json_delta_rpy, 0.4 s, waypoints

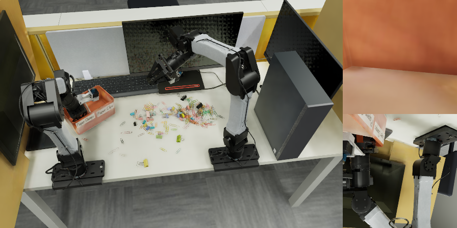R 237 -7 248, -27 83 -48, -90 -40 -19, 31. L 269 312 49, 26 -16 -95, -88 -45 -16, 38. Camera -559 16 977, 64 -8 -76, -12 -99 0

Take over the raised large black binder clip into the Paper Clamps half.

{"right": {"position": {"x": -0.2, "y": -0.1, "z": -0.5}, "grip": 0.21}, "left": {"position": {"x": -13.0, "y": -39.5, "z": 114.1}, "rotation": {"roll": 6.1, "pitch": -8.8, "yaw": -18.2}, "grip": 0.39}}
